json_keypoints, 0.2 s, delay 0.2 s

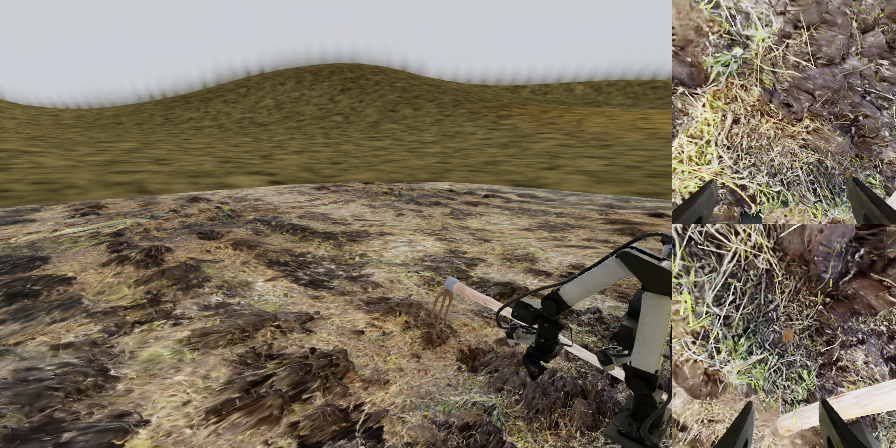R 72 34 165, 0 -3 -100, 71 -71 2, 43. L 266 249 206, 15 -23 -96, 1 -97 23, 91. Camera -155 1408 876, 75 -62 -20, -64 -77 0
{"right": {"points": [72.6, 38.5, 284.7, 49.9, 56.8, 164.1, 94.7, 12.1, 165.5]}, "left": {"points": [248.5, 276.3, 321.3, 266.4, 195.1, 218.4, 265.5, 303.4, 192.9]}}

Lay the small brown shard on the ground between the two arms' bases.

{"right": {"points": [72.0, 37.9, 293.1, 49.6, 59.4, 172.8, 95.1, 13.5, 173.5]}, "left": {"points": [248.5, 276.2, 321.3, 266.4, 194.7, 218.5, 265.4, 303.4, 192.8]}}
